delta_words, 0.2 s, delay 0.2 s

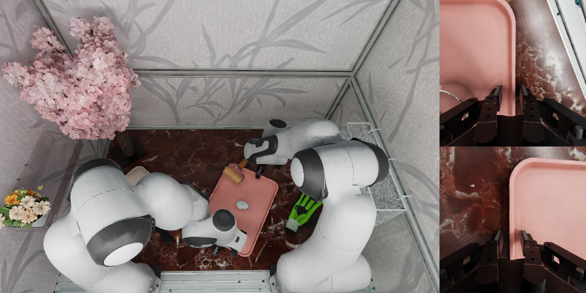R 206 1100 543, -10 98 -19, -44 -21 -87, 27. L 21 1099 222, 0 100 0, -46 0 -89, 27. Camera 1124, 1 84 54, 100 -1 0

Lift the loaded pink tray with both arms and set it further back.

R left 1 near 2 close 27 L close 27
